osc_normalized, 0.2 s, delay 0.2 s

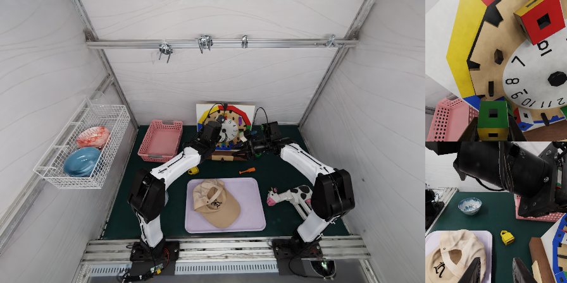R 346 -42 253, -1 97 -26, 100 1 1, 35. L 483 71 255, 92 0 -39, -22 -83 -51, 25. Camera -121 64 881, 64 -1 -77, -2 -100 0

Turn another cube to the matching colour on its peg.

[0.000, 0.000, 0.000, 0.000, 0.000, 0.000, 0.23, -0.001, -0.004, -0.003, 0.006, 0.005, -0.001, 0.67]
